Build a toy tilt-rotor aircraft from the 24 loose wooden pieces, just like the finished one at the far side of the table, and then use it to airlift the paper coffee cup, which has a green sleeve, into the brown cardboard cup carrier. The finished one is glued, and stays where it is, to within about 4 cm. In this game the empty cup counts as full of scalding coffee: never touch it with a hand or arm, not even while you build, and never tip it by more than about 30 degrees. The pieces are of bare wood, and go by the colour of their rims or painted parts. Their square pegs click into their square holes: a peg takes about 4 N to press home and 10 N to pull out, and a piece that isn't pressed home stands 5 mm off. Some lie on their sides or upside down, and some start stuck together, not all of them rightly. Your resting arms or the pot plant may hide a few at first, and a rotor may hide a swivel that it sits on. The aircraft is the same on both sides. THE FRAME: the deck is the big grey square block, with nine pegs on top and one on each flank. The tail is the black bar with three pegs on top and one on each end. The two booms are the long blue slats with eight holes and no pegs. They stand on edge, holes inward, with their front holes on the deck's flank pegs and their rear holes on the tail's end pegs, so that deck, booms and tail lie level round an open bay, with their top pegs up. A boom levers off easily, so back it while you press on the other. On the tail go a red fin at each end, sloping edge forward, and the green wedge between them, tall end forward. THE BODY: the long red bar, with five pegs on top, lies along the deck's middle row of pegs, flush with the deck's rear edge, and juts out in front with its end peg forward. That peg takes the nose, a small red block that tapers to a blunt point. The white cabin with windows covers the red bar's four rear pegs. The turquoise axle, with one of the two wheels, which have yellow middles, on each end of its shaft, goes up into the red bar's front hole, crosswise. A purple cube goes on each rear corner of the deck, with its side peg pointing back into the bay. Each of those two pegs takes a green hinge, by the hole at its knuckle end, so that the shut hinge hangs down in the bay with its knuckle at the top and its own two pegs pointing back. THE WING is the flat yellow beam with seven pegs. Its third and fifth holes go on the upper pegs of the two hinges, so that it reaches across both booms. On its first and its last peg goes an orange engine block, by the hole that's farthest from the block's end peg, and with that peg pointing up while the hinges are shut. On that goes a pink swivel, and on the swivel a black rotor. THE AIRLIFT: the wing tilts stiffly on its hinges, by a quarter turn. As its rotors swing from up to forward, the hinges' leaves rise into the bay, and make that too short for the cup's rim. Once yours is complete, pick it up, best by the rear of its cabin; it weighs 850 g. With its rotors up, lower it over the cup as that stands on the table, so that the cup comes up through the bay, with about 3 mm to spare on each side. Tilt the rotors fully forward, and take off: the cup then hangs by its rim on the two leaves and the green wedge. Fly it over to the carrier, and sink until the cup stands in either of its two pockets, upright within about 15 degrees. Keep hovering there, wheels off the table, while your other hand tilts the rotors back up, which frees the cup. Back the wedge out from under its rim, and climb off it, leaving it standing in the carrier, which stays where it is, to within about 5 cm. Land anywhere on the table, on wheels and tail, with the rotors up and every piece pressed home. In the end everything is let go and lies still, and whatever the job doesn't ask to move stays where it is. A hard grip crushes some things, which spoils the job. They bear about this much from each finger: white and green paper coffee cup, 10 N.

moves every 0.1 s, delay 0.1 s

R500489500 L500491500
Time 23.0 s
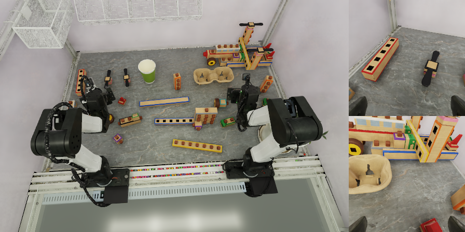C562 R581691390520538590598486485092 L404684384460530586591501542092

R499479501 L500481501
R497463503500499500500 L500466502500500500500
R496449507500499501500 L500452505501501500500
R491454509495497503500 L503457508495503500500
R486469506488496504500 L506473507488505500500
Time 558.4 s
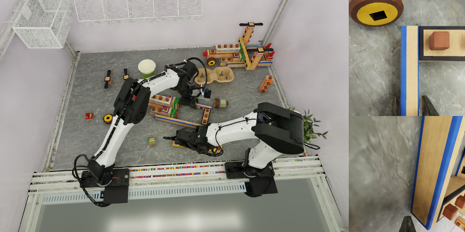C562 R531708338515579560513438577000 L526708375549586486473500404029

L497503499
L497503499
L497503499
L497504499
L497504499
L498503500
hold
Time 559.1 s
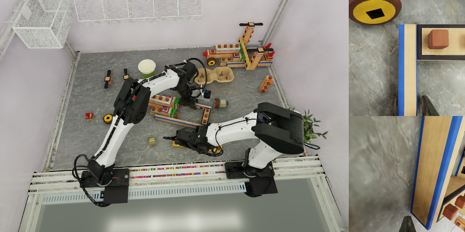C562 R531708338515579560513438577000 L525710374548587485472499404029

L500499502
hold
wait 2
L500489501
L500480500
L500465500
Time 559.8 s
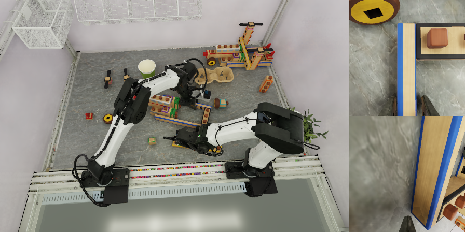C562 R531708338515579560513438577000 L525709374547587484472498404029

L501450501
L501443502
L494441501503499499495
L486446499505498500495
L483452498505498501500
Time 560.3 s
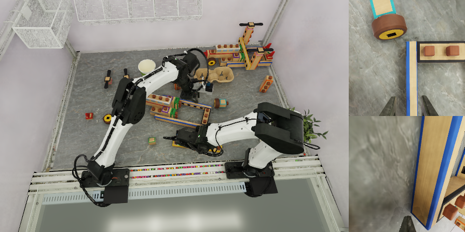C562 R531708338515579560513438577000 L526693375550586488472503404025

L476458497509497500488
L467467497512495501488
L459476496514494501487
L461475502518493498493
L462480503520493497491
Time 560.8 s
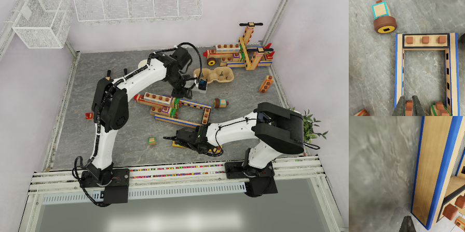C562 R531708338515579560513438577000 L512679367550587500475514404002

R501500500 L463484502520493496500
L477489507516495497500
L478493507516494497500
L475497505516494497500
L475501501513494499500
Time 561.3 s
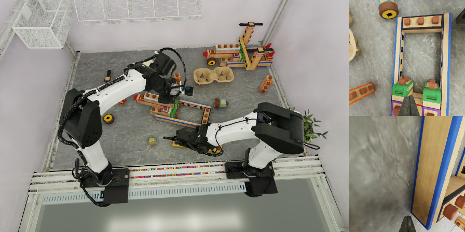C562 R531708338515579560513438577000 L501678362551585514480528406000

R501500501499500500500 L474499502515494498500
L475501503517493496500
L475505501514493497500
L475507501514493497500
L477508504515493497500
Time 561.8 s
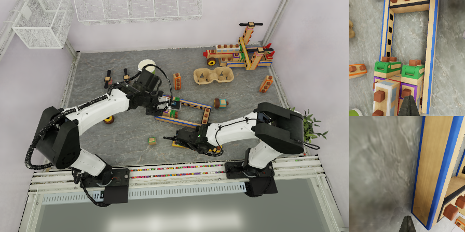C562 R531708337515579560513439578000 L489681356551582527485539409000

L477511502514493498500
L478515502514493497500
R501499501499500501500 L480517504515493496500
L480519503514493497500
L486522506512494497500
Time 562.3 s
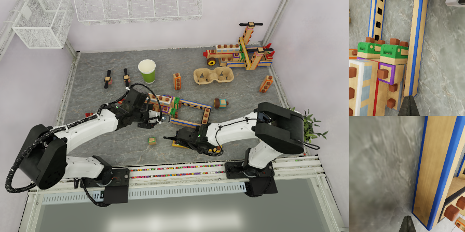C562 R531708338514579559513439578000 L477694347549578538489549413000

L492524510512495496500
L494526512511495496500
L501526515509496497500
L508522519509497497500
R501490500 L510509521509497496500
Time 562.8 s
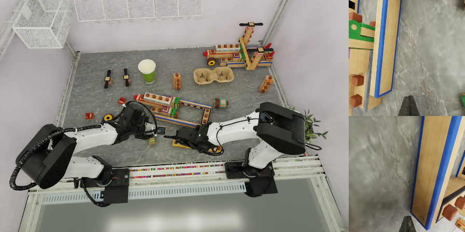C562 R531708338514580559513440579000 L475708346548577542490552415000

R501480501499500500500 L508499518508497496500
R498466502499500500514 L506491516507497496500
R494457503499501500508 L504493513505497498500
R494456503498500499505 L503496510504497499500
R498457501497500498523 L502497510503497499500
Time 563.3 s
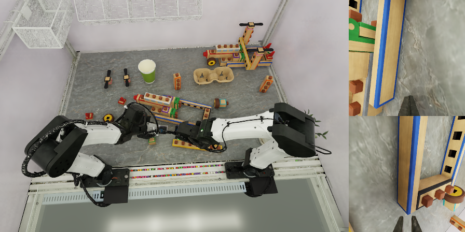C562 R528696339511580559516440578007 L476707349550574545492556418000

R502458499497500496526 L502498508503497499500
R502456499497500496513 L501499506
R503467499497500496500 L501498504
R500468500495501497523 L501499502
R496467502493501498523
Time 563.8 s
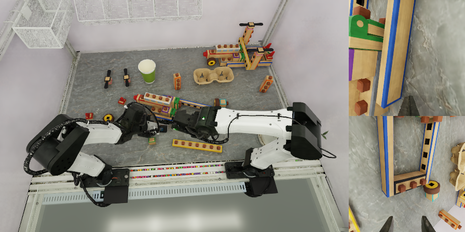C562 R527681340511581557516442580043 L476707351549572549494559419000

R490462504492501500512
R482467507489501501500
R478476508486500500500
R479485507485500500500
R475491509484499502500
